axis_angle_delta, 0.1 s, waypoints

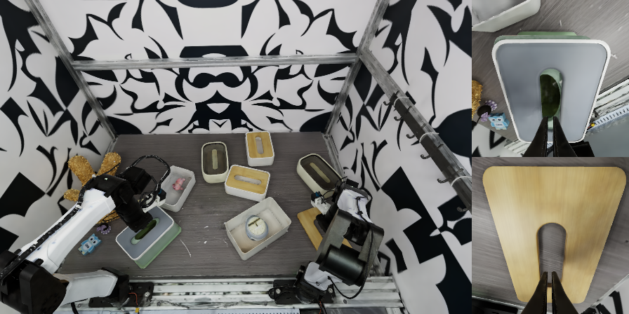R 198 -421 41, -2 1 -100, 35 -94 -2, 8. L 184 237 139, -1 1 -100, -65 -76 0, 8. Camera -133 -87 888, 63 0 -77, -1 -100 -1

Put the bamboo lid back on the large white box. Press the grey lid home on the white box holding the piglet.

right position: 0.0 0.0 -1.5; rotation: -0.66 -0.53 -0.53 0.7; gripper: 0.7
left position: 0.0 0.0 -2.0; rotation: -0.98 -0.18 0.09 0.2; gripper: 0.7
